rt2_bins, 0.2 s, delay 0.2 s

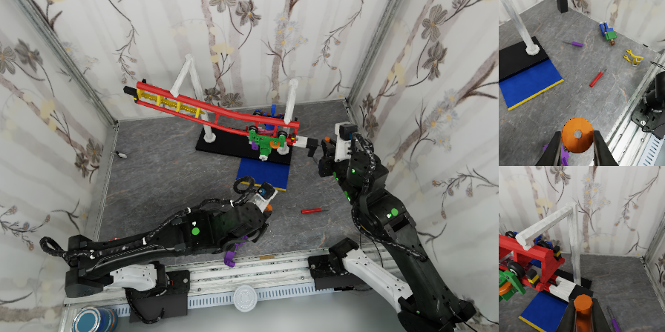R 258 -245 378, 96 11 -24, 11 -99 -1, 14. L 125 -57 274, 47 -61 -63, -79 -61 1, 29. Camera -129 -4 961, 50 -3 -86, -10 -99 -2

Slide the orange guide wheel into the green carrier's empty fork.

0 128 128 128 128 128 128 255 147 130 137 128 129 147 206
